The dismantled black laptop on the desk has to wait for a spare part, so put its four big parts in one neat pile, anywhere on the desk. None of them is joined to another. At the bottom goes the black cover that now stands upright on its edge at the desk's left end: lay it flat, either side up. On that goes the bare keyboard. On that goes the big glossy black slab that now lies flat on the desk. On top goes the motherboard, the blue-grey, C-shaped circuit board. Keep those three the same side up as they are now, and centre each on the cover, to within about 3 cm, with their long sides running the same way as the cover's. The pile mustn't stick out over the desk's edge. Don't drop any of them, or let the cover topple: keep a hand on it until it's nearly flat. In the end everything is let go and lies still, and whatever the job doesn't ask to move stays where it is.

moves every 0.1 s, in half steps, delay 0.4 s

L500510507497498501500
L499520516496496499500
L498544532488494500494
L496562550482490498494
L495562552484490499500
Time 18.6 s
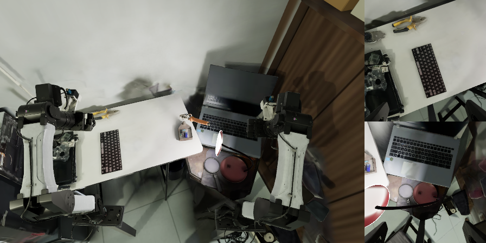C555 R580664352500588547600503495095 L404664362504588547600499495095

L496562554484488499494
L494562553486486500494
L494562556486484500500
L493568558484484499493
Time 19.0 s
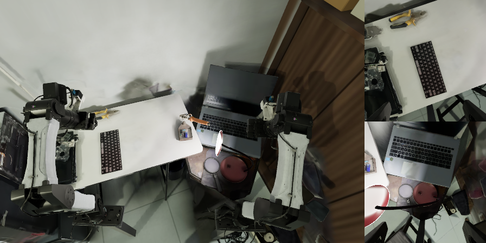C555 R580664352500588547600503495095 L404672367504592539600497497089

L495570559484484499494
L495564559484484499500
L496560562486484500494
L494556563487484501494
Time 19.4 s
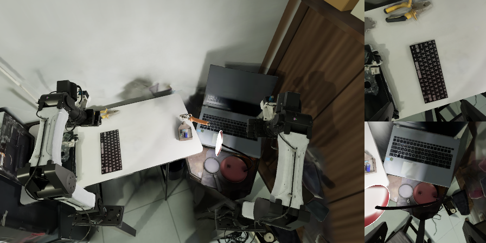C555 R580664352500588547600503495095 L403683375502595530600497503081

L495556559487484501500
L495558559484486502494
L495562559483484501494
L496562554483486501500
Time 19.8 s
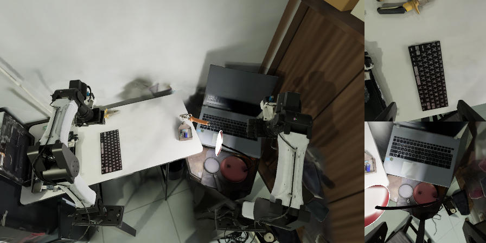C555 R580664352500588547600503495095 L402697385501598518599497510072

L497566546478486500495
L498564539478486500495
L497558534480486501500
L500542514483490501500
